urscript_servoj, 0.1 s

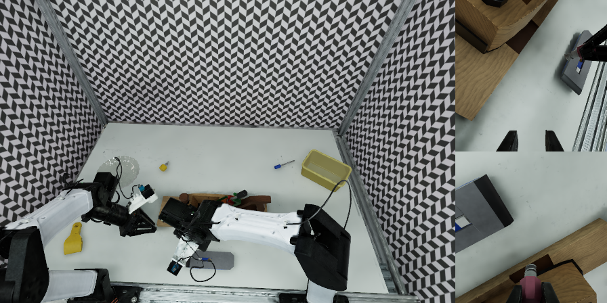R joints 69 102 75 -43 9 -89, 166 63 90, 25 24 -94, 36 88 32, 16. L joints 3 76 40 -56 46 52, 188 194 88, 0 -72 -69, -74 -47 48, 24. Camera -110 -51 817, 65 2 -76, 4 -100 1
servoj([1.2046, 1.7848, 1.3170, -0.7584, 0.1502, -1.5480]) # right
rq_move(211) # right
servoj([0.0529, 1.3180, 0.6988, -0.9857, 0.8022, 0.9030]) # left
rq_move(189) # left

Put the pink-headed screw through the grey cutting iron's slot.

servoj([1.2176, 1.7907, 1.3237, -0.9467, 0.0837, -1.7262]) # right
rq_move(255) # right
servoj([0.0510, 1.3007, 0.6491, -1.0199, 0.7747, 1.1152]) # left
rq_move(188) # left
